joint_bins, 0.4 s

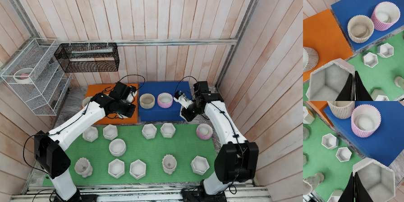R joints 3 90 82 -59 -18 -38, 362 -236 192, 36 33 -87, 69 -72 1, 4. L joints -35 105 99 -52 -4 -6, 388 44 206, 48 -25 -84, -48 -88 -1, 4. Camera -120 -64 885, 64 -1 -77, -3 -100 -1

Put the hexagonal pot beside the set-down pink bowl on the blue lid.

128 162 166 126 131 136 0 146 166 191 105 144 155 0
